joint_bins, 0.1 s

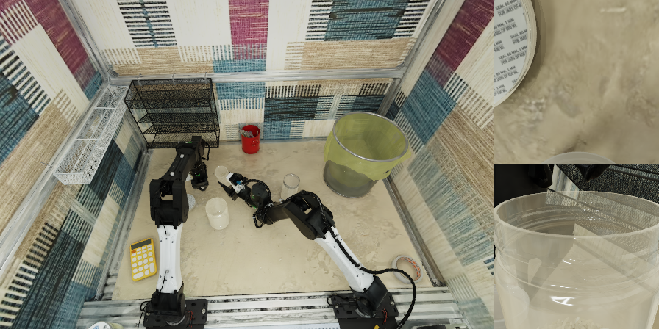R joints 42 151 90 67 -9 -14, 475 154 78, 63 77 9, 74 -63 24, 54. L joints -6 138 122 -70 0 -107, 482 260 35, 5 0 -100, 98 20 5, 55. Camera -109 59 905, 62 0 -78, -3 -100 -2

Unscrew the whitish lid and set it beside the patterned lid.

128 128 128 128 128 128 35 128 127 127 129 128 128 39
